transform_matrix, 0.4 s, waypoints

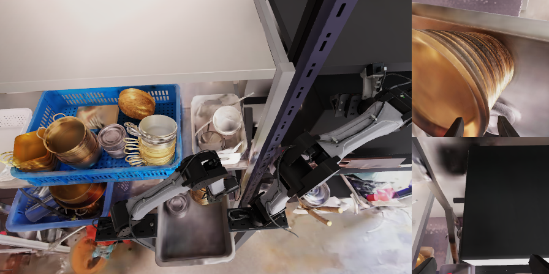R 270 -505 773, 84 -1 -54, -1 -100 1, 92. L 202 -88 188, 37 6 -93, -92 -12 -37, 35. Camera -175 -36 1307, 53 -3 -85, -7 -100 0
right matrix: 0.536 -0.010 0.844 0.270 0.000 -1.000 -0.013 -0.505 0.844 0.007 -0.536 0.773; gripper: 0.092
left matrix: 0.133 -0.920 0.370 0.202 -0.991 -0.120 0.058 -0.088 -0.009 -0.374 -0.927 0.188; gripper: 0.035

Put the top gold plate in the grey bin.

right matrix: 0.536 -0.010 0.844 0.270 0.000 -1.000 -0.012 -0.504 0.844 0.007 -0.536 0.773
left matrix: 0.124 -0.923 0.365 0.200 -0.992 -0.109 0.063 -0.086 -0.018 -0.370 -0.929 0.183; gripper: 0.036
